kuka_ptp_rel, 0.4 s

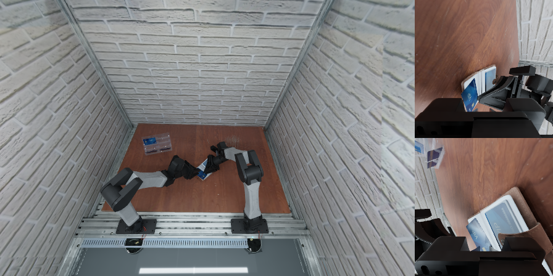R joints 17 124 76 -31 -49 16, 310 -66 26, -11 76 -64, 5 -64 -77, 19. L joints -39 99 41 22 7 -85, 294 -17 66, 55 -59 -59, 39 -44 81, 23. Camera -118 -52 935, 62 -2 -78, -1 -100 2

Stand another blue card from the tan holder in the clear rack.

R: GRIP(19.6)
L: PTP_REL {A1 0.13, A2 2.36, A3 -0.08, A4 0.17, A5 -0.18, A6 0.01}
